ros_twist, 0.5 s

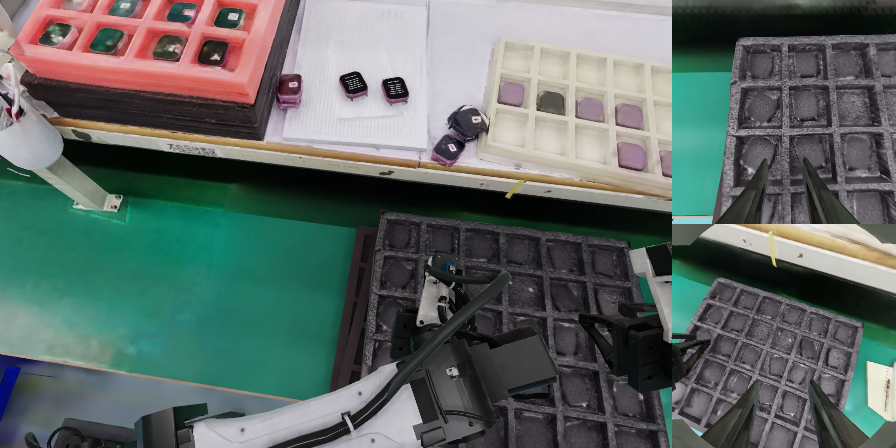R 291 -338 248, 54 20 -82, 34 -94 0, 49. L 284 -137 142, 56 -1 -83, -1 -100 1, 33. Camera 170 -23 699, 40 6 -92, 14 -99 0

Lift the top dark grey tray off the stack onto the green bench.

right_twist: {linear: {x: 0.000, y: -0.001, z: 0.000}, angular: {x: 0.00, y: 0.00, z: 0.00}}
right_gripper: {position: 0.050}
left_twist: {linear: {x: 0.000, y: -0.001, z: -0.002}, angular: {x: 0.00, y: 0.01, z: 0.00}}
left_gripper: {position: 0.032}
